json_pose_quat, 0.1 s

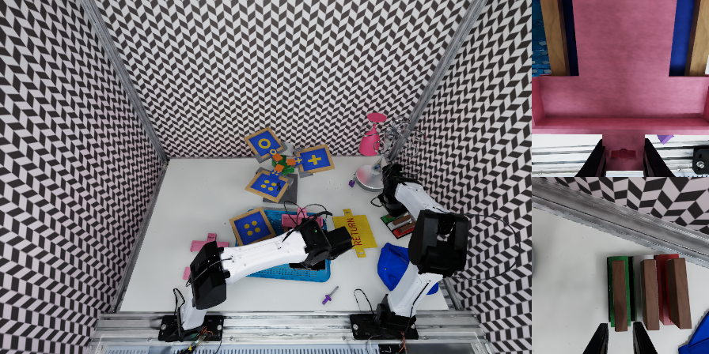R 381 -440 83, 16 -45 -88, -94 -35 1, 23. L 161 -53 145, 21 0 -98, -7 -100 -2, 32. Camera -107 58 905, 63 1 -78, -1 -100 -1
{"right": {"position": [0.381, -0.440, 0.083], "rotation": [0.146, 0.796, -0.552, 0.200], "gripper": 0.023}, "left": {"position": [0.161, -0.053, 0.145], "rotation": [0.004, -0.994, 0.036, -0.103], "gripper": 0.032}}

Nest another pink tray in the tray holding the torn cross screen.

{"right": {"rotation": [0.145, 0.796, -0.553, 0.200]}, "left": {"position": [0.161, -0.053, 0.143], "rotation": [0.000, -0.994, 0.036, -0.105], "gripper": 0.000}}
